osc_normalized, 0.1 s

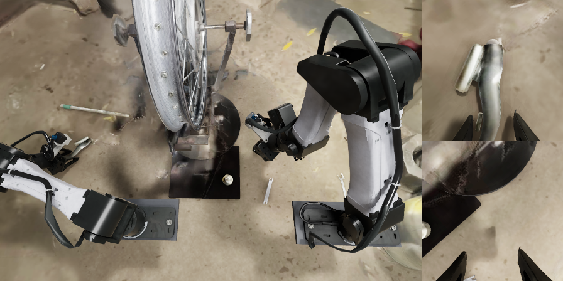R 259 -89 106, 29 33 -90, 75 -67 -1, 57. L 243 625 19, 43 -38 -82, -65 -76 1, 42. Camera -14 27 857, 36 7 -93, 2 -100 -6

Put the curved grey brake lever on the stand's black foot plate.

[0.000, 0.000, 0.000, 0.000, 0.000, 0.000, -0.26, -0.005, 0.003, 0.001, 0.000, 0.000, 0.000, 0.06]
